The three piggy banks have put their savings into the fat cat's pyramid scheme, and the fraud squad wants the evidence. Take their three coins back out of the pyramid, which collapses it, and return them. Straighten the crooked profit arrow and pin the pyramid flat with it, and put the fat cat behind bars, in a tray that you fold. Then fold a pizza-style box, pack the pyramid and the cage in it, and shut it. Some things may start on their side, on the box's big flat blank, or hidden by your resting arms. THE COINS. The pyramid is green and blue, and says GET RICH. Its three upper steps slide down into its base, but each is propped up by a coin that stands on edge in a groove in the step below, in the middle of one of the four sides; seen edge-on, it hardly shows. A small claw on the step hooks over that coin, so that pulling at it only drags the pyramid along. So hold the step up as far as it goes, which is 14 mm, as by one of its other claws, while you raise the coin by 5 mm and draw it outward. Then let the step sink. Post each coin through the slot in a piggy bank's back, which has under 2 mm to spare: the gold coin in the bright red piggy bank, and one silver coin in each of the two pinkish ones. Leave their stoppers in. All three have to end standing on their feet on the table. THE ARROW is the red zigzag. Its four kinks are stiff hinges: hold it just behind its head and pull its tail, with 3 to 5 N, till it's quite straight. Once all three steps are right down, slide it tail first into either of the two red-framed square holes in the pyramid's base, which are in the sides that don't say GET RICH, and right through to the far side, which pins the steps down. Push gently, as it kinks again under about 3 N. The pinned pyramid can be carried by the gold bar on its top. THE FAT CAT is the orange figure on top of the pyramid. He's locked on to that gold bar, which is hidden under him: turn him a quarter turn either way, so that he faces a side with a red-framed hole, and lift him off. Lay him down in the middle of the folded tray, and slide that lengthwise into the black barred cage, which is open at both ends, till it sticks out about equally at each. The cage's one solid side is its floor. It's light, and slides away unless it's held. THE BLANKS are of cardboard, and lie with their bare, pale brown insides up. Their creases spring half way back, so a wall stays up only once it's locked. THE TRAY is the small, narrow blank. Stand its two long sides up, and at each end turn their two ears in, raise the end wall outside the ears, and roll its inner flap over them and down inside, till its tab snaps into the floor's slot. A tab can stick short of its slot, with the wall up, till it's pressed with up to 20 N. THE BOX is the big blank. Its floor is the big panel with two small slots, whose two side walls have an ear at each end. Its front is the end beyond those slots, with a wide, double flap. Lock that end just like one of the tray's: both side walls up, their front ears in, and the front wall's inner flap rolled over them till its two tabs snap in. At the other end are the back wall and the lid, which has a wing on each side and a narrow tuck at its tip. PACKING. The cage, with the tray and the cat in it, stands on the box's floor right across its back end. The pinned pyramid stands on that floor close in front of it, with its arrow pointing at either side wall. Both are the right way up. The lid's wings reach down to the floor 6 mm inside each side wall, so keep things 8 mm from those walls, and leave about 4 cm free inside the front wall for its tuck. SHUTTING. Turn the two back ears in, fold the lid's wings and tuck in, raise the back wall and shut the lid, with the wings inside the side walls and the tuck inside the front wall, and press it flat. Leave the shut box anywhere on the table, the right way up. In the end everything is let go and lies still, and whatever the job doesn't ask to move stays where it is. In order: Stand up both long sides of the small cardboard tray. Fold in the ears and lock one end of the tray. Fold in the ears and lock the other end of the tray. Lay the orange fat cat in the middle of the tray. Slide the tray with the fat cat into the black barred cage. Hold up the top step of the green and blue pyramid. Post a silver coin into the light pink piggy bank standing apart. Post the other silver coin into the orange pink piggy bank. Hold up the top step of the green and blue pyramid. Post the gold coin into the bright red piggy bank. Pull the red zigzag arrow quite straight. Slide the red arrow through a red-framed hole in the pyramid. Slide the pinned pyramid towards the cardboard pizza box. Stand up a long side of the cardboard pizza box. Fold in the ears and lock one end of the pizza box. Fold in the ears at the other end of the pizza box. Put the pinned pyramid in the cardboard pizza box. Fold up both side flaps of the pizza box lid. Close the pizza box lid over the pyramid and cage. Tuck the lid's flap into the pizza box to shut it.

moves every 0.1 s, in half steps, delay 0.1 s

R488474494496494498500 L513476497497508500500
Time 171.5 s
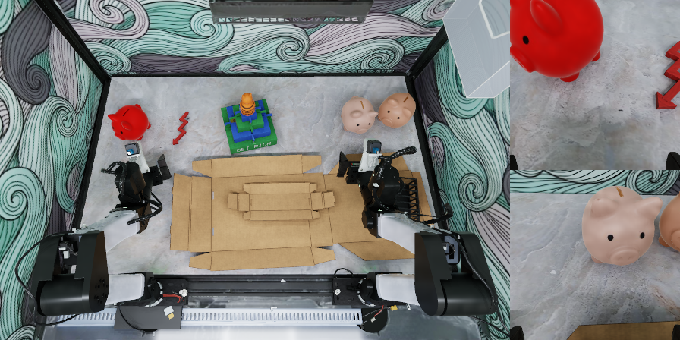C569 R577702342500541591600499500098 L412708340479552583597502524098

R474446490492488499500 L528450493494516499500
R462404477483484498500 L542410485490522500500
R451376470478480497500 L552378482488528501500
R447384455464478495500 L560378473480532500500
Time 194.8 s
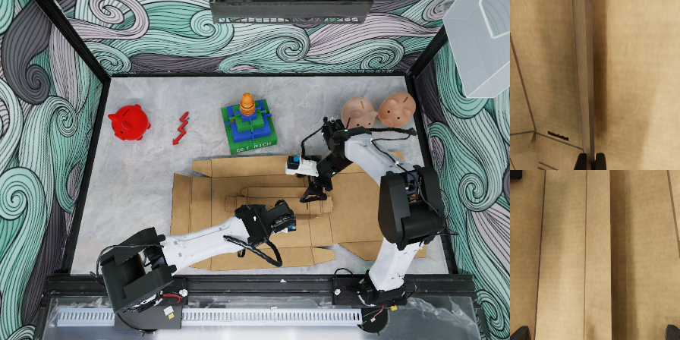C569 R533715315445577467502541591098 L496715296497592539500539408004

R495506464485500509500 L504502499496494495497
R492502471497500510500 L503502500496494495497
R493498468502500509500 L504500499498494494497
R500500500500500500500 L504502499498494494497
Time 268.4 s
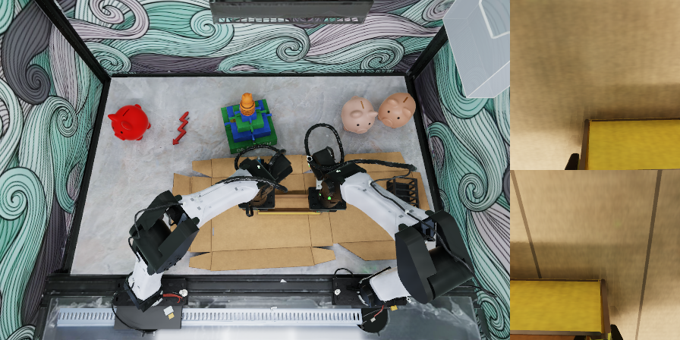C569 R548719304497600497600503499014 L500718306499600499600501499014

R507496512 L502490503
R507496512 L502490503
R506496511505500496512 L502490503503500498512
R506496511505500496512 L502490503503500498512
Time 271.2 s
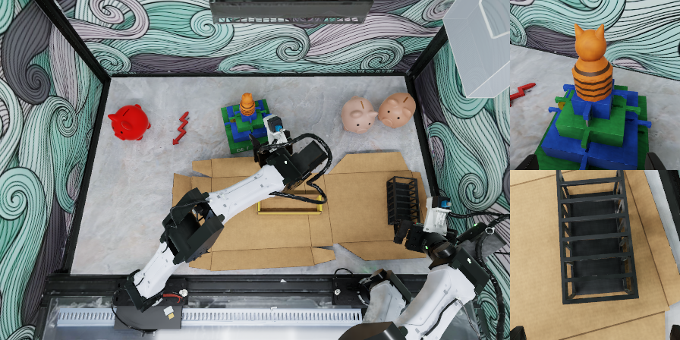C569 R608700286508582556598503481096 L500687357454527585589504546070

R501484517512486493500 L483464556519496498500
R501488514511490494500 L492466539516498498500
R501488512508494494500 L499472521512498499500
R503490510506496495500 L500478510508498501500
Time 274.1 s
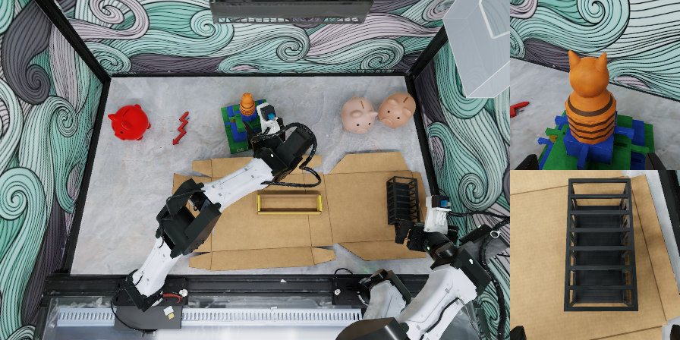C569 R608699287507580559599502486096 L498685364455522586589501546070

R502494506 L480504539504494502500
R502492506 L479502544
R502494506 L483494544504498499500
R504494505 L493486533505500496500
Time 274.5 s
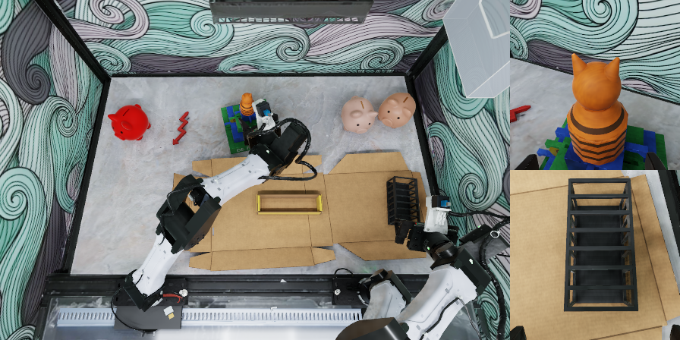C569 R608699287507580559599502486096 L493687369451521585587502550070

R504494505 L499488528505502496500
R502494506 L504492525505502496500
R502492506 L504498525
R502492506 L500500526
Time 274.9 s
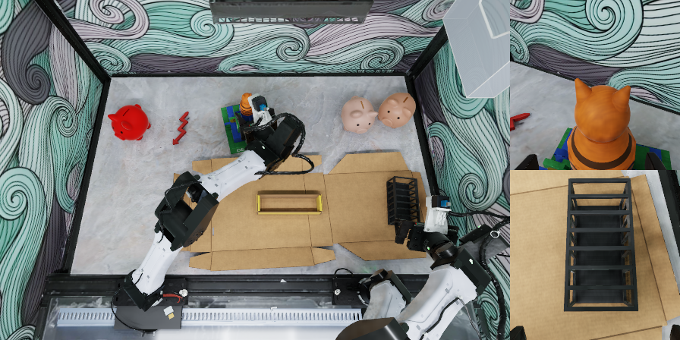C569 R608699287507580559599502486096 L492686372451520585587501550070

R504494505 L500498523
R502494506 L502496522
R502494506 L502498522
R502492506 L506498518
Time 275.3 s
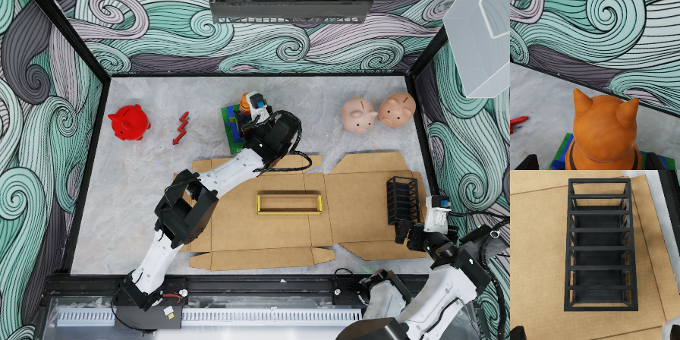C569 R608699287507580559599502486096 L490686374450520585586501550070

R504494505 L507498515
R504494505 L509498511
R502494506 L510496510
R502492506 L510496510
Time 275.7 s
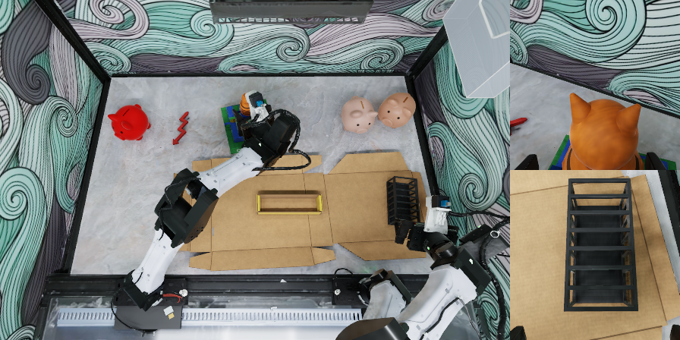C569 R608699287507580560599501486096 L490687375451520585586501550070

R502492506 L509496508
R502494506 L509496508
R502494506 L509498508
R502494506 L509498508
R504494505 L509498508
R504494505 L509498508
R502494506 L509498508
R502494506 L508498507
R502494506 L504498505
R502494503
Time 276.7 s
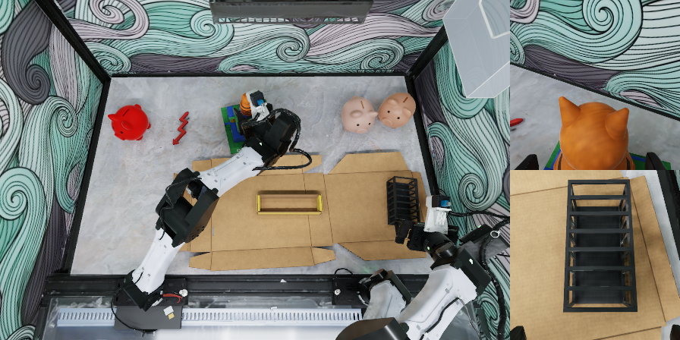C569 R608699288507580560599501486096 L491687376452520585587500549070

R501494504
R501494504
R501494504
R501496504
R501494504
R501494504
R501494504
R501494504
R501496504
R501496504
R502496503 L500500500500500500460
R502496503 L500500500500500500460
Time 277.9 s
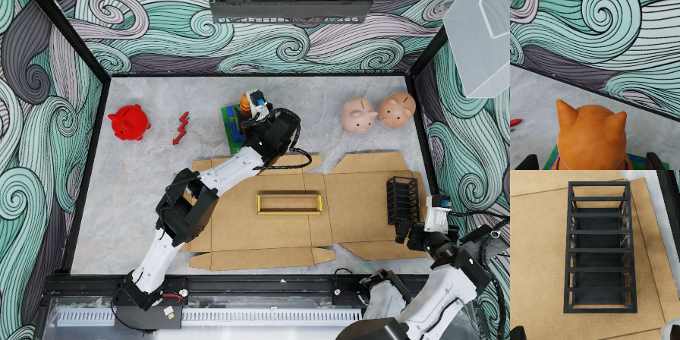C569 R608698288507580560599501487096 L491686376452520585587499549053

R501496502 L500500500500500500460
R501496502 L500500500500500500460
R502496503 L500500500500500500460
R501498502 L500500500500500500460
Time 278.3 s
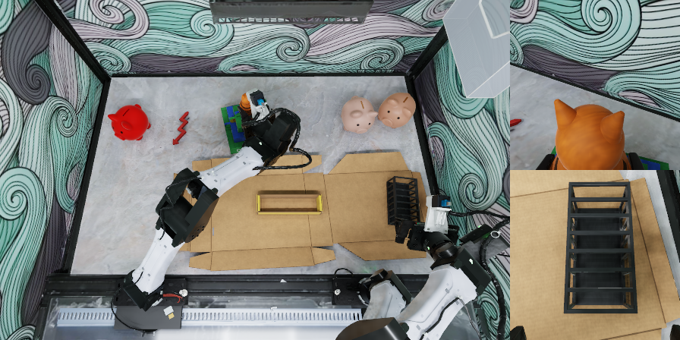C569 R608698288507579560599501487096 L491686376452520585587499549046

R501496502 L500500500500506500490
R501496502 L501500502500512500490
R501496502 L502500499500524500490
R501498502 L499500498498532501490
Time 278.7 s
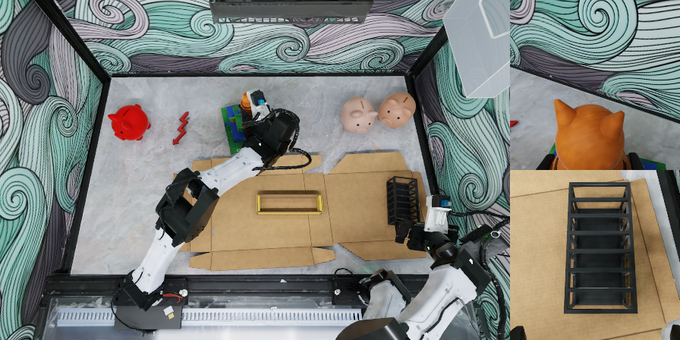C569 R608698288507579560599501487096 L492686377455518587589498546046

L499500498497540502490
L500500500496542505490
L500500500496544505490
R501498502 L501500502496546505490
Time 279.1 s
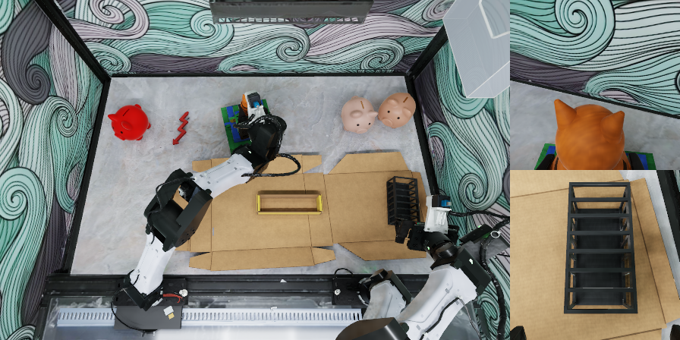C569 R608698288507579560599501487096 L492686377472519594596498529046

L503500500498546504490
L503500498498546504490
L506500495498546504490
L507500492496548505490
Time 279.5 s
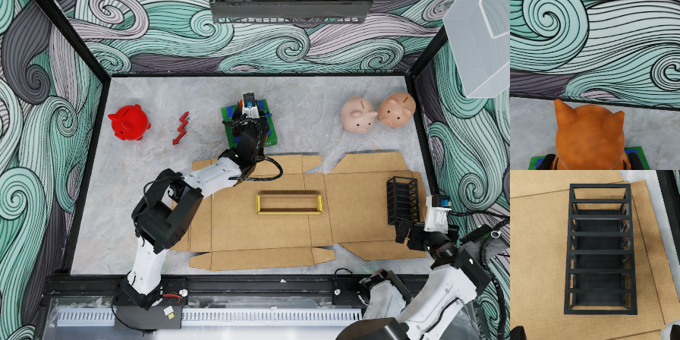C569 R608698288507579561599501487096 L492686378492518598600498509046

L505502491496548505490
L507502489498548504490
L506502488497546502490
L506500488497546502490
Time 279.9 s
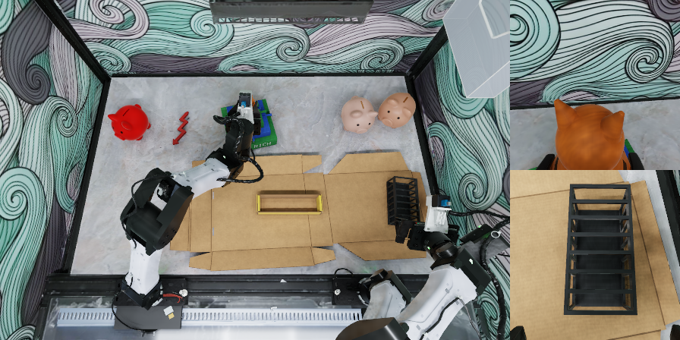C569 R608698288507579561599501487096 L492686378510518598600499490046

L504502489498546504490
L503502488498548504490
L503502485498548504490
L504502482498548504490
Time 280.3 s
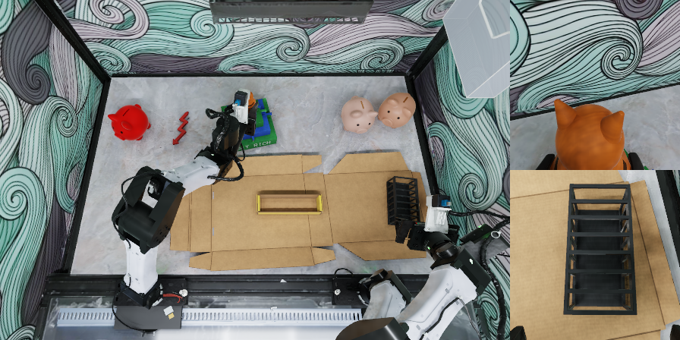C569 R608698288507579561599501487096 L493686379533518593594499466046

L504502482498546504490
L502502480498546504490
L504502479498546504490
L507502479497546502490
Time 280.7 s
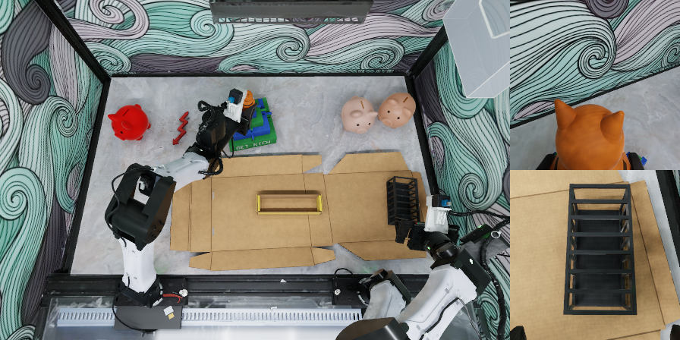C569 R608698288507579561599501487096 L493686379552518584585499448046

L510502480497546502490
L511502481497546502490
L511502484500546503490
L509502483500548503490
